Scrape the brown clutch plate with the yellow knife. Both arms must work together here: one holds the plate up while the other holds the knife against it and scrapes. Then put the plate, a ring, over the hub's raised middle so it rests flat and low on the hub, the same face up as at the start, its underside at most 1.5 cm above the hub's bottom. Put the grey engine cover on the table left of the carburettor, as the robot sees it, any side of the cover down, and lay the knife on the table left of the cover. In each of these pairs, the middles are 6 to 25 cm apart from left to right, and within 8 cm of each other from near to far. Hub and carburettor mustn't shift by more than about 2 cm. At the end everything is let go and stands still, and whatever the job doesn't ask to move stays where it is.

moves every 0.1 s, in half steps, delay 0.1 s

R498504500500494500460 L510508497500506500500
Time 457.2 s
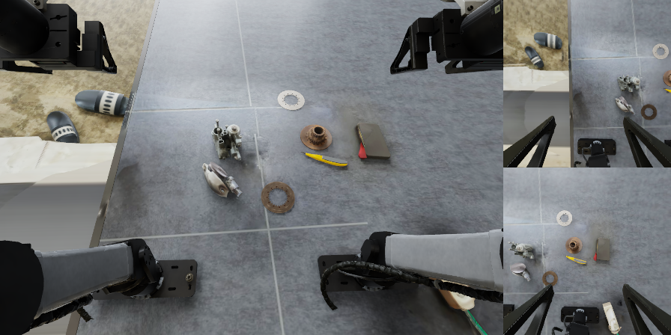C560 R569560333496589545600502505093 L433558328498589546600501504093

R498510500500490500460 L522514495500512500500
R492522500500482500469 L545532487498520500500
R486534499498474500490 L565540484500528500500
R486534497500472500495 L567540484502528500500
R484532497504470502500 L565538486502526502500
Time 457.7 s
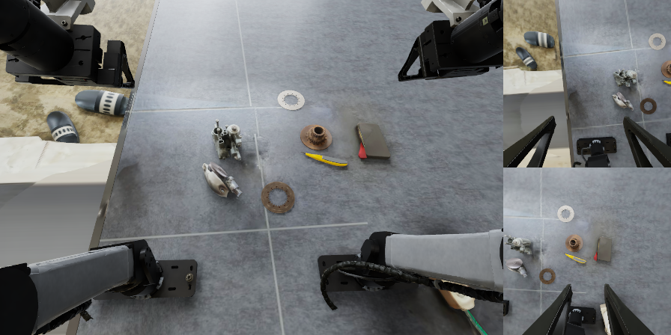C560 R568565334493590542599501513045 L440564326502590544600500494093

R482532499506468502500 L567540488504526502500
R478536499506464502500 L571546488502524502500
R482522501506472502500 L548532491502514500500
R482526501506472502500 L546530493504512500500
R482528501506470502500 L550534493504514500500
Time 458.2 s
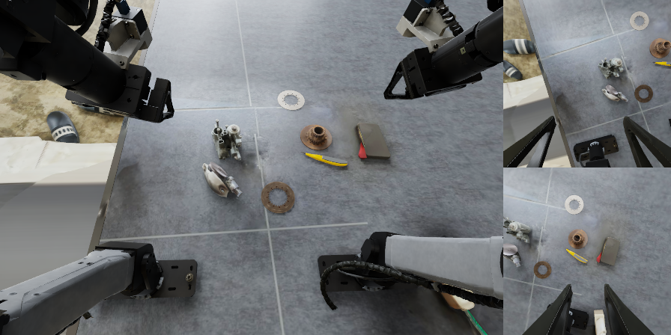C560 R566573334487591540596501530045 L453573322510590542597501476093

R480540497504468502500 L565546486502520500500
R482528499504474504500 L550532491502514500500
R482528499506474504500 L548532495502512498500
R480530499506470504500 L552536495504512498500
R478542497504466504500 L565548486502518500500
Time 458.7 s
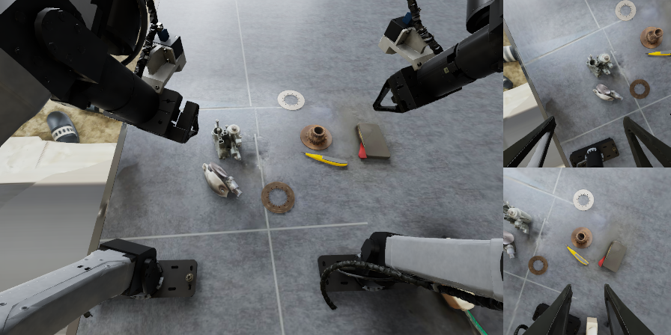C560 R564581334481591537589500545045 L465582319516590540593501462093

R482530497504474504500 L547534489502512500500
R482532499504474504500 L548530493504510498500
R480536501504472504500 L552534495504512498500
R478548497502466504500 L565548488502516500500
R480536497500472504500 L548536491502512500500
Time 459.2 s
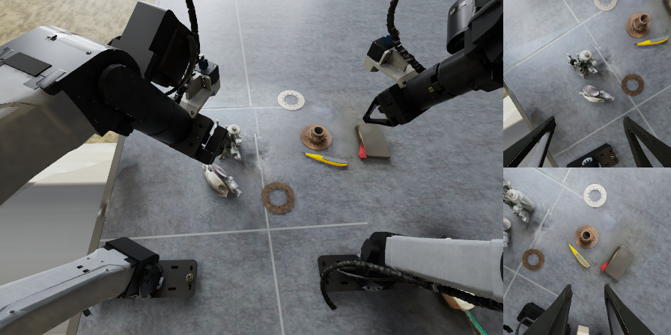C560 R562589333476591534581499559045 L477590316521591537586501450093

R478538499500472504500 L548538495502510500500
R476544499500470506500 L552542497502512498500
R474556496498466506500 L568554490500518500500
R478544495498474506500 L550542493500512500500
R476542497500472506500 L550540495502512498500
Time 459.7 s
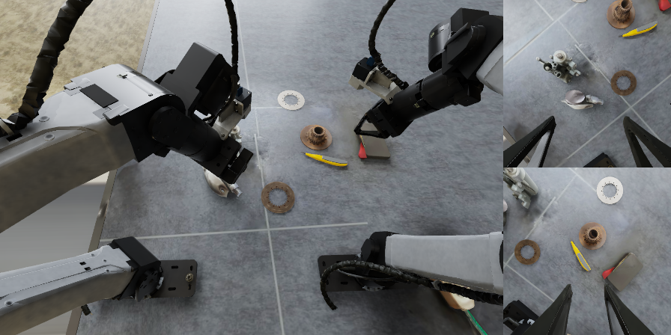C560 R560599333472591529571500571045 L488599313525591533579501439093

R474542498500470506500 L554542495502512498500
R470554496498464506500 L567554488500518500500
R472544494496472506500 L550544491500514500500
R472544494498472506500 L550542493502514498500
R472544494500470506500 L554544495502514498500
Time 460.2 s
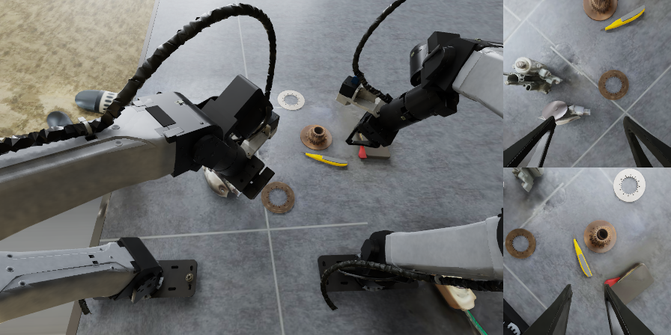C560 R559606334468592525560499580045 L498607311528591530573500432093

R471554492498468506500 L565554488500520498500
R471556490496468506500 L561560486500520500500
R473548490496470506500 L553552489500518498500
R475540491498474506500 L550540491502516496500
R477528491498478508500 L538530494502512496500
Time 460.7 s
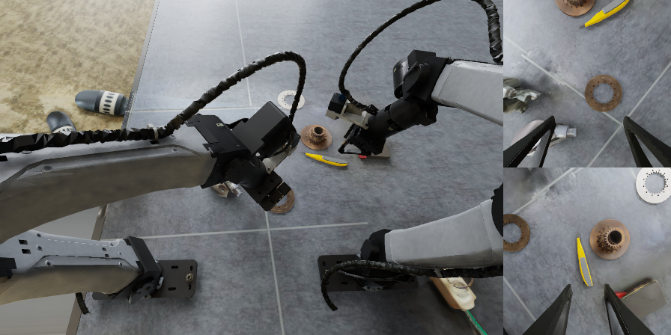C560 R557615334466592519547499588045 L507617309530592527565501424093

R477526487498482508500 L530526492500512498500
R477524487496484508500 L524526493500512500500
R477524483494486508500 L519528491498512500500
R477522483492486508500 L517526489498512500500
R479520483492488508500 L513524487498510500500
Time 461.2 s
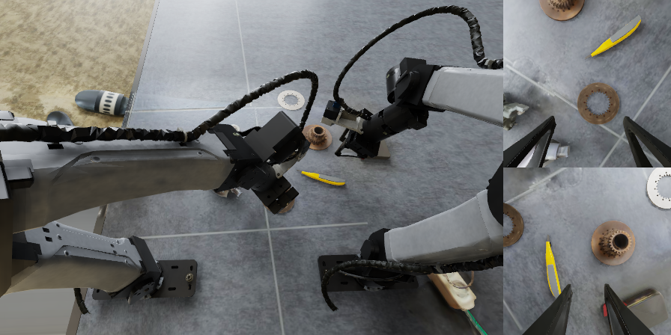C560 R556620335465592519540496592045 L512621309533591526561501421093

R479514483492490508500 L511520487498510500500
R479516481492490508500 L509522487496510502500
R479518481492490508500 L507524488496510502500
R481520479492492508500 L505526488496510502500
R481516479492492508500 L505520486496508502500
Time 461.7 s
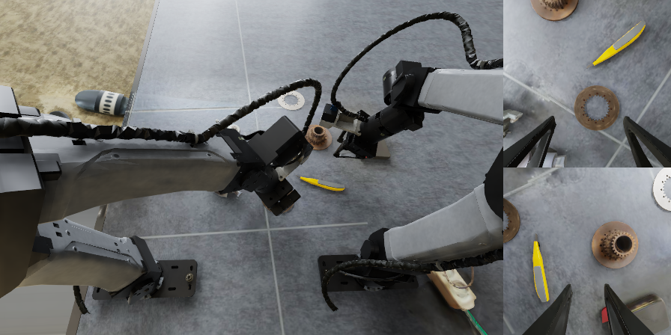C560 R556622336465592518536496593045 L514624309533591526559501419093

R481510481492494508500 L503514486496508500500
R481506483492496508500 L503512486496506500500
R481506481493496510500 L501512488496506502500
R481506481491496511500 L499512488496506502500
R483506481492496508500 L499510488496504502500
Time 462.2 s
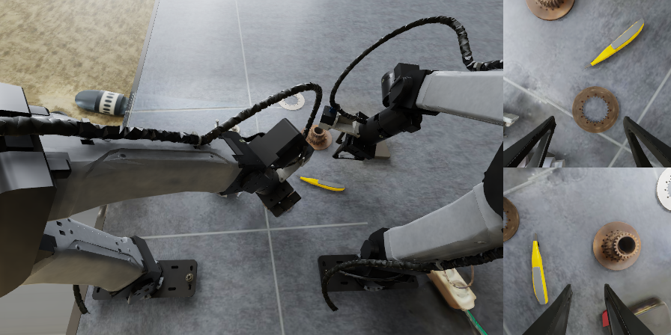C560 R555623335463591517535497594045 L515625308534591525558501418093

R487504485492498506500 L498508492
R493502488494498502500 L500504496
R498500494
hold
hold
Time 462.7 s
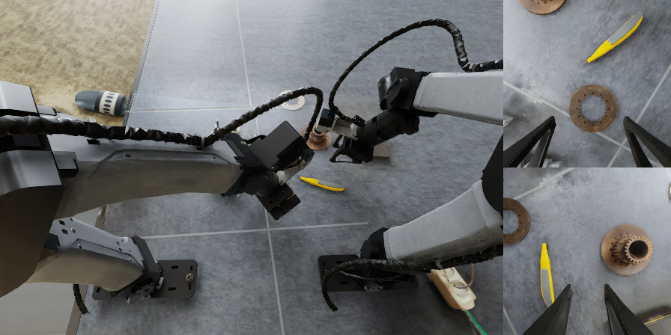C560 R553624333461591513533501594045 L515626307534591523556500417093

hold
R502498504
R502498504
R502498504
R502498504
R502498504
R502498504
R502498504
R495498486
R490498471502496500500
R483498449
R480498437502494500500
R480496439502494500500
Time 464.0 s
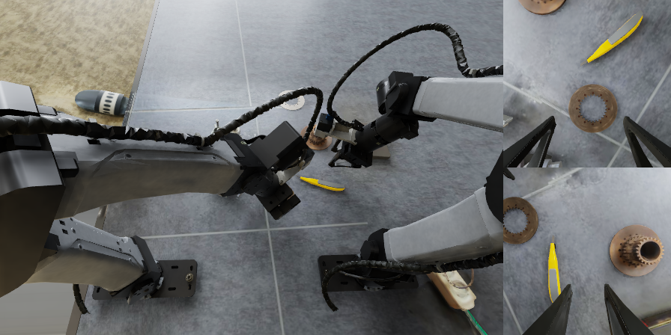C560 R551624329460591512532501595045 L515626307534591523556500417093

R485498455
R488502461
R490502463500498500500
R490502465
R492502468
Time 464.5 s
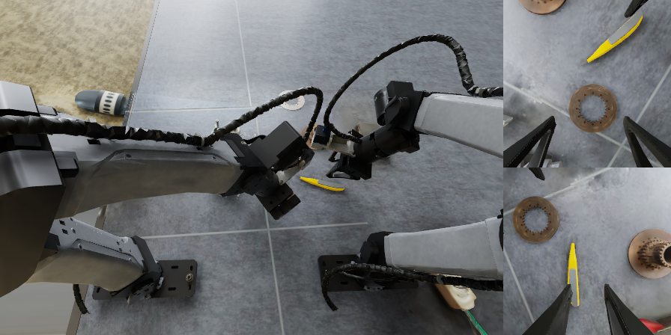C560 R549623321460591512528500596045 L515626307534591523556500417093

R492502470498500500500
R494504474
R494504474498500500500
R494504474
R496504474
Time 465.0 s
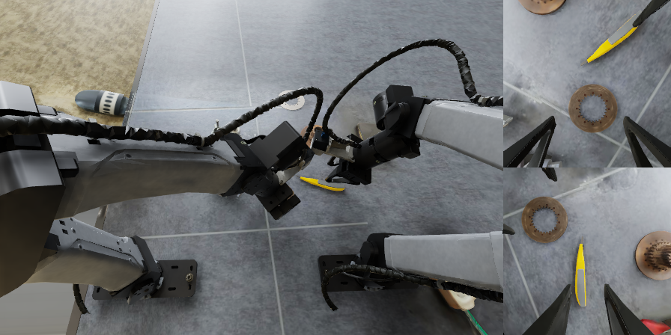C560 R547623318460591511527500596045 L515626307534591523556500417093

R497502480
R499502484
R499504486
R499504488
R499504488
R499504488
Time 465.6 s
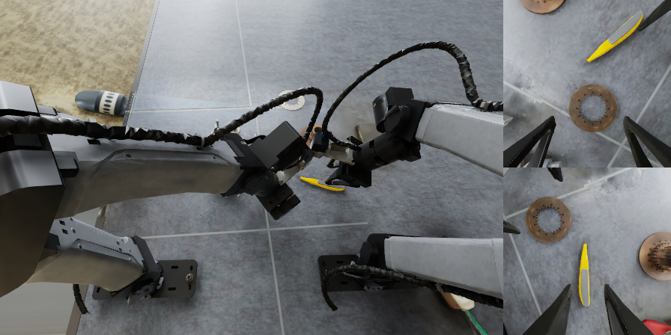C560 R547623317460591511526500596045 L515626307534591523556500417093

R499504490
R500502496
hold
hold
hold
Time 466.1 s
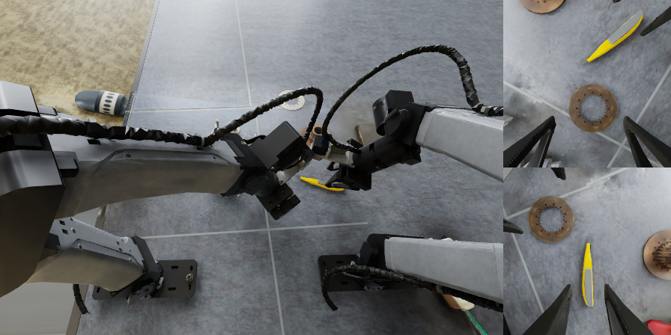C560 R547623315460591511527501596045 L515626307534591523556500417093

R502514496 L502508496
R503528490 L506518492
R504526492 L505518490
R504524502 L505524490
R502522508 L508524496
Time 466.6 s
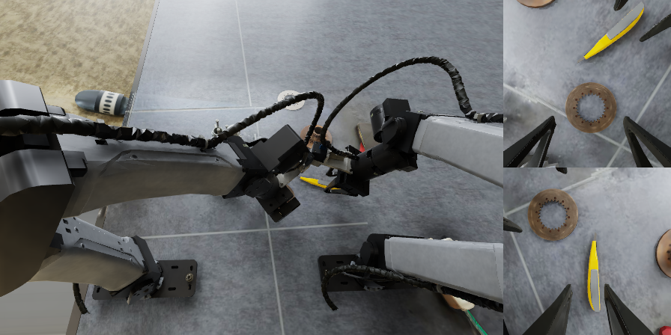C560 R547627313460591510528502596045 L515628306533592522556500417093

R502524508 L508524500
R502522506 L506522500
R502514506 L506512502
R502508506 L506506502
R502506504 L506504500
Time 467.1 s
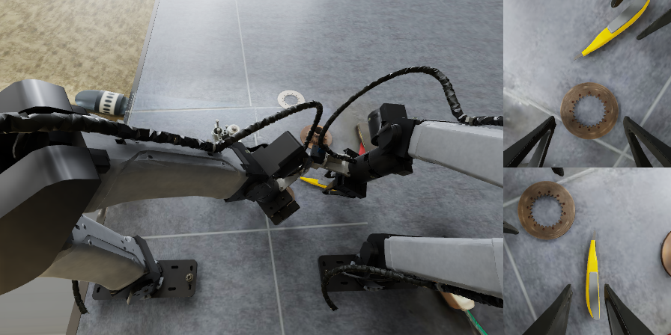C560 R547630314460591511528500596045 L515631305533592522556499417093

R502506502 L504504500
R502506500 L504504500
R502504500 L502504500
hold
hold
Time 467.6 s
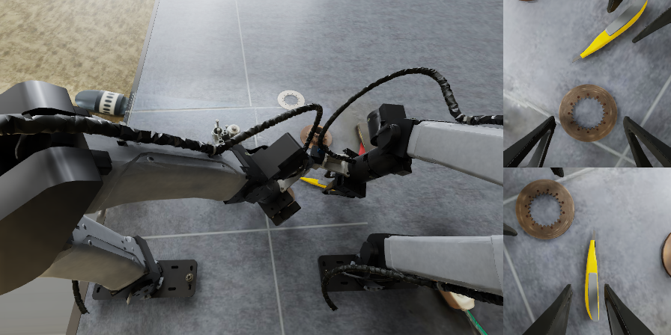C560 R547630314460591511528500596045 L516631305534591523556499417093

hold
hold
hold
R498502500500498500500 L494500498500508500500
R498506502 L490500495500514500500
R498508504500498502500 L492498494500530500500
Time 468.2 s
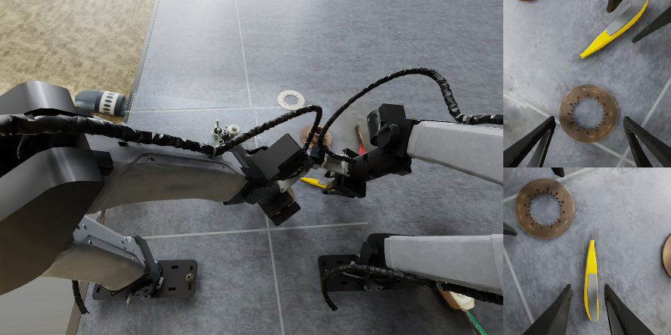C560 R547631314460591511527500596045 L516631305534591523556500417093

R498508506 L496494492500544500500
R496506506 L502488496500552498500
R496506506 L506488496498560498500
R496506506 L512488495498562498500
R496506506 L516486497498564498500
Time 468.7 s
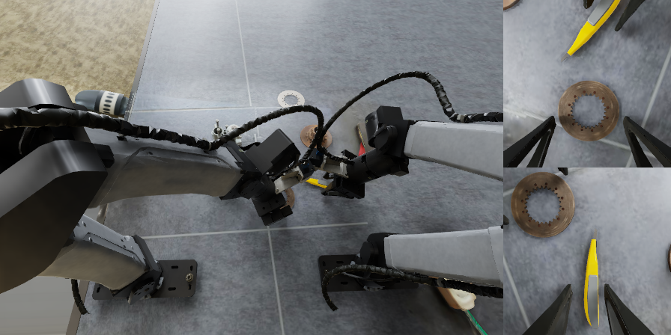C560 R547633314460591510526501597045 L515632306538592514532502405093

R496504508 L518486495496560498500
R496502508 L514488491496554498500
R496500508 L509488489494542498500
R498500506 L503490488494532498500
R498500506 L501490490494522498500
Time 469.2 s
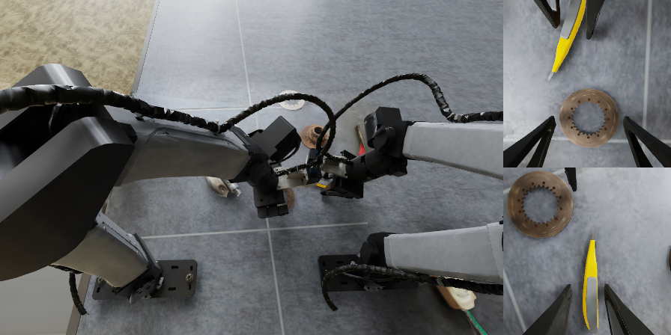C560 R547633314459591510526501597045 L517632306539592505507502400093

R498500506 L502490494494514496500
R498500504 L502488494494510496500
R500500506 L504488496494506496500
R502500504 L504488496494506496500
R502500504 L504490498496504496500
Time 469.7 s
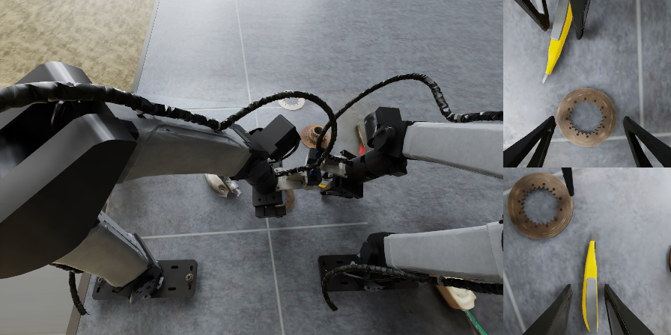C560 R546633315459591510526501597045 L517631305540592501500501400093

L502494498
L500498496
hold
hold
hold
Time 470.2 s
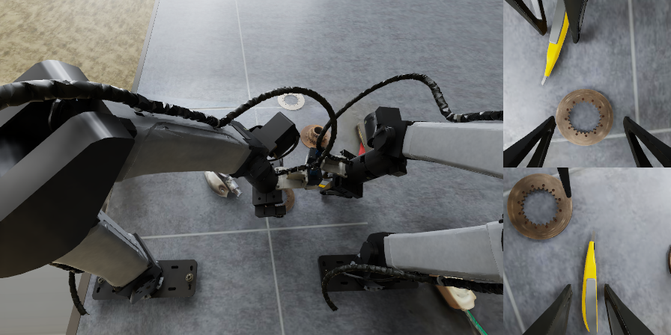C560 R546633315459590511526501597045 L517631305541591499499499400093

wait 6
L498500506
L495504510
L495510510
L496514506
L500518500
L500522498
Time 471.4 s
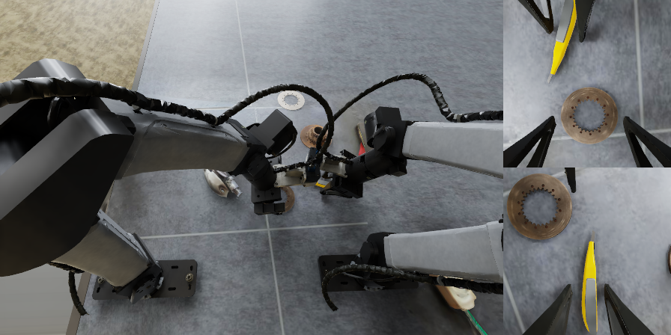C560 R546633315459590511526501597045 L517630307542591500500501400093

L498522496
L498522496
L498520494
L496518494
L496516494
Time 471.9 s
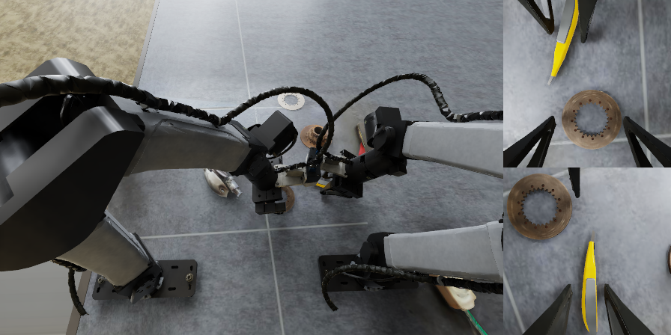C560 R546633315459590511526501597045 L517632307542591501500501400093

L496514492
L496514492
L496514492
L496514492
L494512492
L496508494
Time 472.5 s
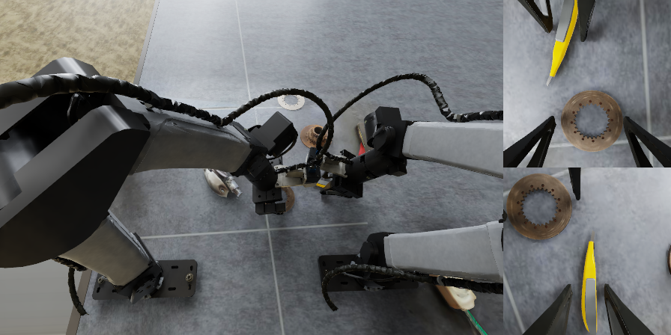C560 R546633315459590511526501597045 L517633307541591500500500400093

L498504496
L498504496
L498504496
L496504496
L496504498
L496504498
L496504496
L496504496
L496504498
L496504498
R500500500500498500460 L496504498498498502477
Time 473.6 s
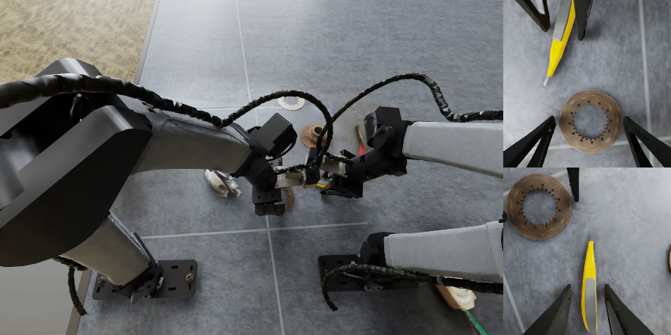C560 R546633315459590511526501597045 L517633307542591500499500400093

R500500500500498500460 L496504498498498502477
R498502498500498500477 L496502500500498502486
R496500496498498500483 L496502500500498504486
R498500496498498500483 L496502500500498502486
R498500496498500500483 L496502500
L494502502
L496502500
L496502500
hold
L496502498
L496502498
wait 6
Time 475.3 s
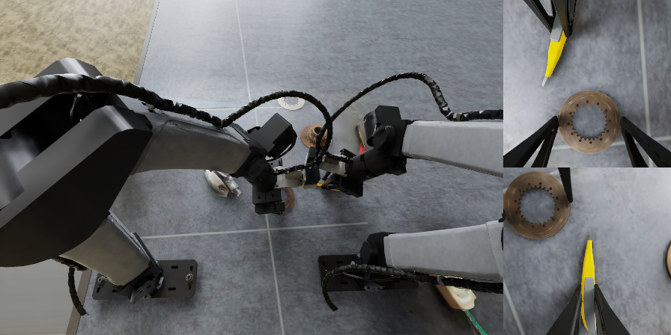C560 R547633315460591511526500597018 L517633307542591499499500400085

hold
R504496502 L494486496
R506492504 L492470492
R513484511500500502490 L488440497502498494490
R515476521 L484412501503496486490
R516474527506498504490 L495402510505496478490
R518462535508496508490 L506392532508494461490
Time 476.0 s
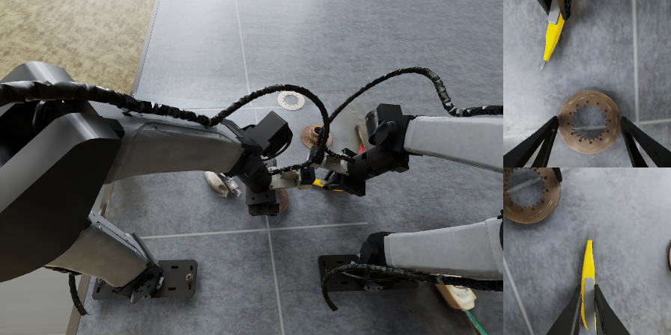C560 R548631316460591508526503596018 L512627306540592500503499400085

R520454539509496512490 L512392539507494449490
R517440547509494519490 L515394551508496439490
R507428552512492527490 L521392555514498433490
R495426546510490533490 L532394562518500429490
R484428541510488537490 L536392564522502427490
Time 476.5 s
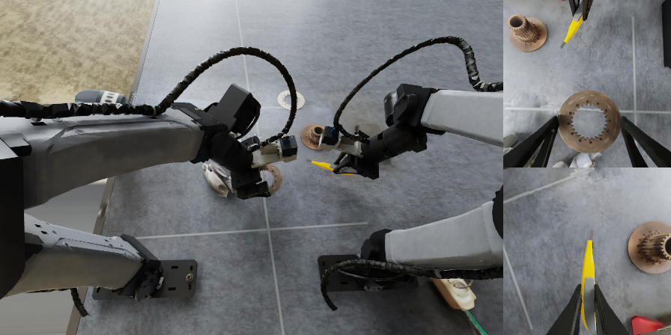C560 R553623323457590510525501597018 L507618313557582506514497401085

R476432533510488539490 L538388570524502424490
R472434532510490541490 L538384574526502424490
R468436528510492541490 L539382576528500424490
R466440528512494539490 L537384576528500424490
R463444524512494537490 L534394570526500428490
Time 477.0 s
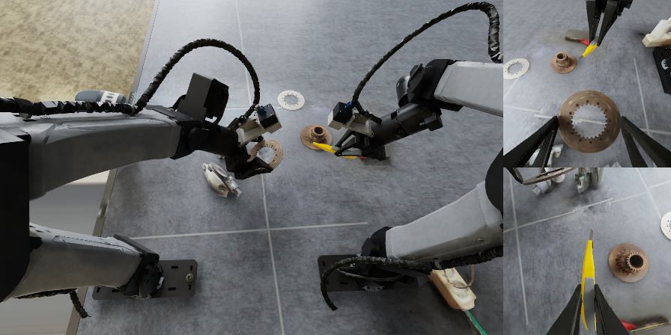C560 R550613330440580509518503598018 L508609326581557517523496403085

R465448522512496535490 L532396566528502434490
R473458520510496527490 L529400550529506446490
R473462518510498525490 L527398545531506452490
R471464518509498523490 L524402541529506454490
R473468516509498523490 L520412535528506460490
